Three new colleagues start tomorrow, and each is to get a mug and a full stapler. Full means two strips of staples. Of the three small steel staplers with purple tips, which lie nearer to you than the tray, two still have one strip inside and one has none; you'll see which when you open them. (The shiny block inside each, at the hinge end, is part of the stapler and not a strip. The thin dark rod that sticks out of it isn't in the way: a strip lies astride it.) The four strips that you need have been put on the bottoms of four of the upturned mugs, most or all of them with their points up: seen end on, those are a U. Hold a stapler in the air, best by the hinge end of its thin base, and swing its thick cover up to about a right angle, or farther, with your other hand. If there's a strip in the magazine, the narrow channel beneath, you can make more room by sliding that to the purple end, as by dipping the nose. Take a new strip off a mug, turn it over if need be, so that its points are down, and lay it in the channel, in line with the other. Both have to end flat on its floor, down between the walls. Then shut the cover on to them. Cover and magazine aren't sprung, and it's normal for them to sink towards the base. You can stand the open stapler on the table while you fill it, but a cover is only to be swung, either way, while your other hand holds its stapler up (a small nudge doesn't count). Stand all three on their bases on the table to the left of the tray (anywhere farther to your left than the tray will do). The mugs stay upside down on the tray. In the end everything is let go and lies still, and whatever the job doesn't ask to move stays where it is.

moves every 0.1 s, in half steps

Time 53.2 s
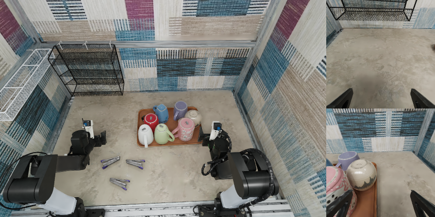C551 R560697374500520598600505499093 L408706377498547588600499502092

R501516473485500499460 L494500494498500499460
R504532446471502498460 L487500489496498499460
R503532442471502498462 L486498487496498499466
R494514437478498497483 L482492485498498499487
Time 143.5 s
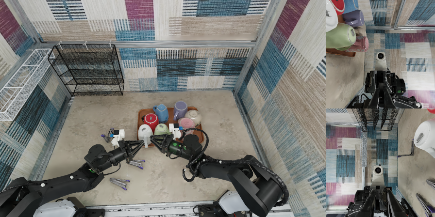C551 R485674345408504539503600498020 L478672343585501552501400499007

R509530499504480470500 L455554520481514538500
R508528507511476462500 L453558526477518547500
R510512514520474460500 L447550526478522552500
R511510512523474459500 L445554517475526553500
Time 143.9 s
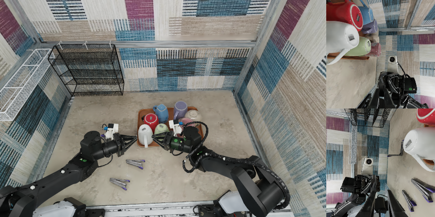C551 R487678349407518533520598504020 L469675350585521549522402505007

R512514508523474457500 L441564511472526556500
R514518509523474457500 L440574509470524557500
R516518510526474456500 L435578509471522560500
R517522512524474455500 L433572509473522559500
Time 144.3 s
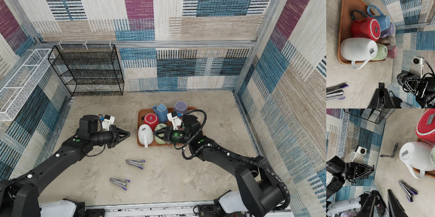C551 R489677353409531528538590521020 L460680357579547540547412509007

R517530512523472453500 L430564512475522559500
R517534512521472452500 L426560512477522560500
R518532510521472452500 L423558514479522560500
R519530511523474453500 L422558511477522560500
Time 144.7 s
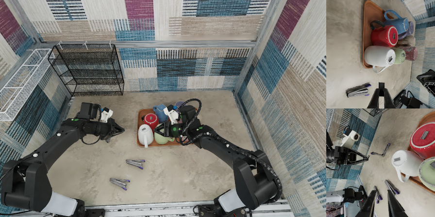C551 R491678358414546523552576539020 L451685365566568531570429507007

R523530514523476453500 L420558512477520560500
R526530517525478452500 L417556514477520562500
R527530520523478451500 L414552515477518562500
R526528522524478449500 L414550517477518562500
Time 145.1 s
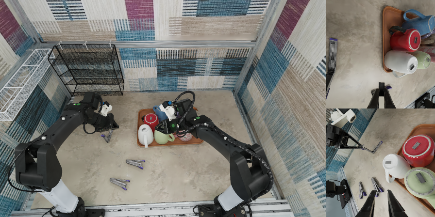C551 R492679362422558522560560554020 L443689371550583524586448502007

R526526522524478449500 L412550516477516562500
R527526520523480451500 L409550517477516562500
R528526518523480451500 L409546524479514560500
R526526517521480452500 L410542533484512560500
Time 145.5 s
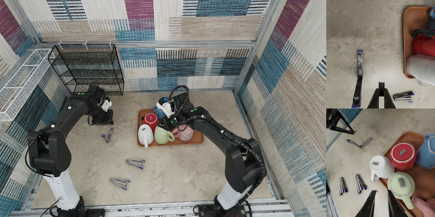C551 R496681369435572526565533569020 L432694381524595518597477494007

R518522508513484462500 L428536519484508545500
R516520508513484462500 L439556511478506539500
R516518508516482461500 L449576506472506533500
R513514506511486468500 L460570501474504527500
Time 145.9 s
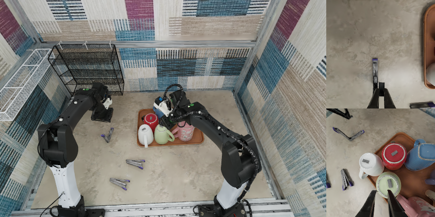C551 R498682373446578530563514577020 L426700387509599514599493489007

R511516506510486472500 L470576490471502517500
R509518503507488473500 L477566480473500512500
R506516502507488475500 L484562484477498507500
R504514501505490479500 L486562480475496506500
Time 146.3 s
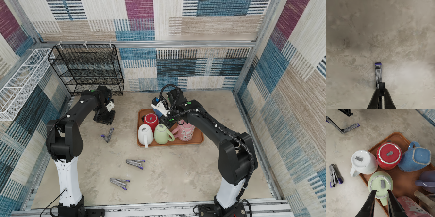C551 R498683375453582532559502581020 L425708388505600507599496487007

R503512497501492484500 L486550480479496505500
R502518494496494486500 L486534480482496504500
R500524494493494489500 L486522478485496506500
R497528490493494491500 L486518480486496504500
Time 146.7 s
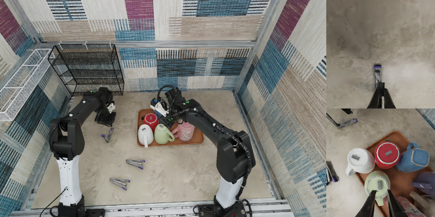C551 R499685376456583533556497583020 L425711388505600505599496487007

R497528490490496492500 L486518480486496504500
R495526490490496492500 L486518478486496504500
R495526490490496492500 L486518478486496504500
R495522490492496493500 L486518480486496504500
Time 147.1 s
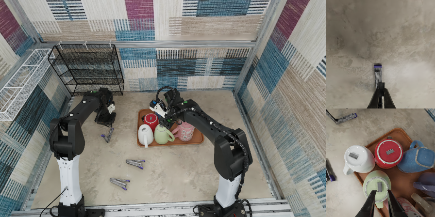C551 R498688377457585531555497584020 L425712388505600503599496487007

R498516489493498495500 L487514483488496504500
R499510489493498495500 L491506489492498504500
R499508489493500495500 L496500494
R499508489493500495500
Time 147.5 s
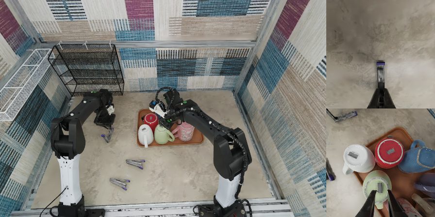C551 R498689377457585530554497584020 L423714386503600498599497488007

R500508487493500495500
R498508487492500497500
R499506489494500498500
R501504492
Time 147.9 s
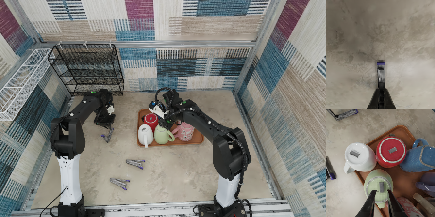C551 R498689376458586528553498585020 L423714386503600498599497488007

R499502496
hold
hold
hold
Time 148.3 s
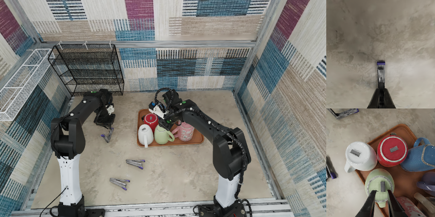C551 R498690375459587528553498585020 L423714386503600498599497489007

hold
L500508500
L499514502498498499500
L499518502
L499522504
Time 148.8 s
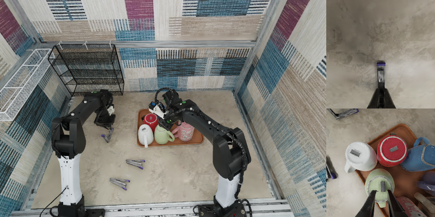C551 R498690375459587528553499585020 L423715386502600497599497489007

L498520506498498499500
L497518508
L498514506
L498506506
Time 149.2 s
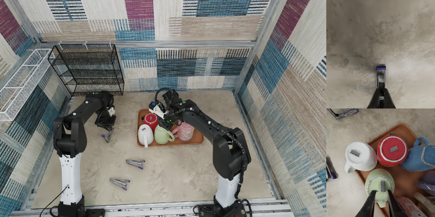C551 R498690375459587528553499585020 L423718386502600495599497489007

L498502506
L498500506
L498500506
L499500504
L499500504
hold
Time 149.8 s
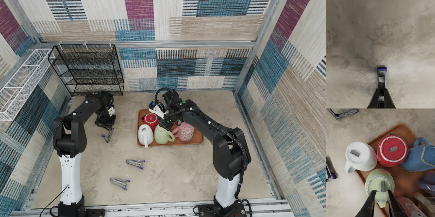C551 R498690375459587528553499585020 L422718386502600496599497490007

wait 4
L501500496498504499500
L502502494498508499500
L501502496498508499500
L501502496498506499500
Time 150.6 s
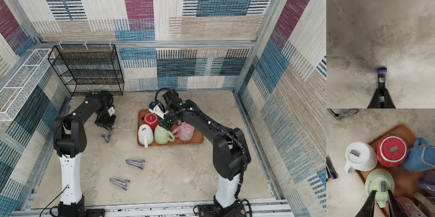C551 R498690375459587528553499585020 L422718387502600496599497489007

L501506496496504501500
L502512494496504501500
L501516496494504500500
L501518496494504500500
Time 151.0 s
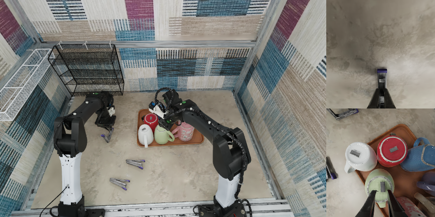C551 R498689375458587528553498585020 L422720386502600495599497489007

L501514496496504501500
L501506496
hold
hold
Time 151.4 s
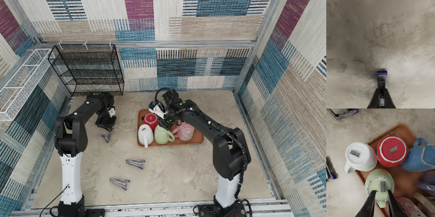C551 R498689375458587528553498585020 L422721386502600494599497489007

L501502498498504499514
L501502498498504499508
hold
hold
